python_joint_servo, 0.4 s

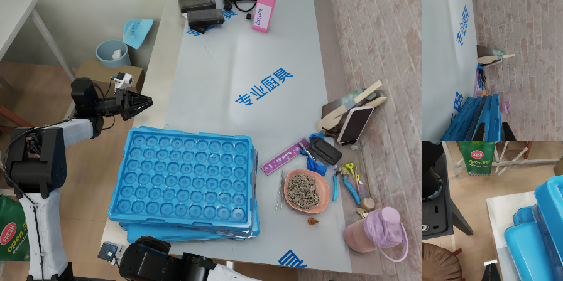R joints 80 98 65 -13 4 -2, 97 141 128, 19 66 -73, 98 -21 6, 0. L joints 6 141 91 41 79 -75, 545 193 128, 27 -96 -3, -10 -6 99, 17. Camera 48 -32 826, 48 2 -88, 9 -100 2
right.servo_j([1.389, 1.713, 1.129, -0.233, 0.070, -0.032])
right.gripper.move(0.000)
left.servo_j([0.097, 2.461, 1.586, 0.720, 1.387, -1.307])
left.gripper.move(0.017)

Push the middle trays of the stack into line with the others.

right.servo_j([1.448, 1.919, 1.173, -0.120, 0.220, -0.105])
left.servo_j([0.056, 2.628, 1.619, 0.993, 1.389, -1.587])
left.gripper.move(0.015)
